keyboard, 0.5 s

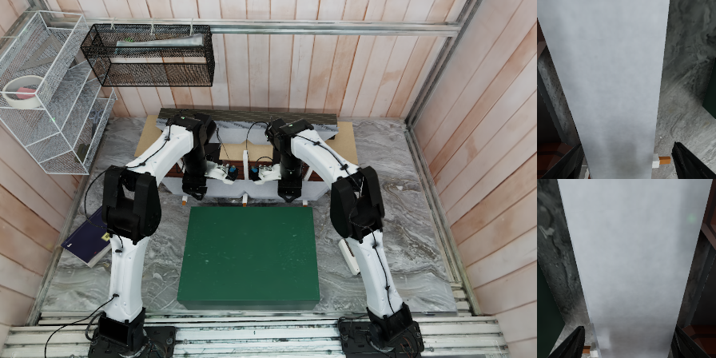R 73 834 531, 1 100 -2, 4 1 100, 74. L -193 828 536, -1 100 -4, -6 -4 -100, 74. Camera 898, 1 83 56, 100 -1 0

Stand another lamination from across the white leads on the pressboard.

R> f2 x1 L> f2 x1
